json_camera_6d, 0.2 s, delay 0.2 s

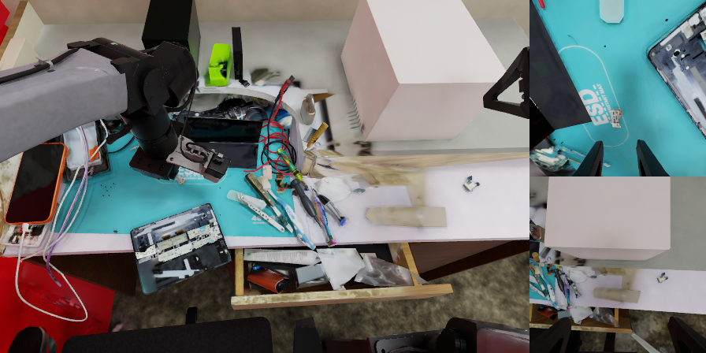R 312 -94 345, -10 -1 100, 99 -6 9, 92. L -171 -12 559, -3 44 90, -30 85 -43, 33. Camera 553, 5 -47 -88
{"right": {"position": [0.312, -0.094, 0.345], "rotation": [-0.056, -0.998, -0.014, 0.994, -0.057, 0.095], "gripper": 0.092}, "left": {"position": [-0.171, -0.012, 0.559], "rotation": [0.954, 0.280, -0.104, -0.297, 0.853, -0.430], "gripper": 0.033}}

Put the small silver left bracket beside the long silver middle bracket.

{"right": {"position": [0.312, -0.094, 0.345], "rotation": [-0.055, -0.998, -0.015, 0.994, -0.056, 0.095], "gripper": 0.092}, "left": {"position": [-0.178, -0.010, 0.579], "rotation": [0.947, 0.303, -0.103, -0.314, 0.820, -0.479], "gripper": 0.034}}
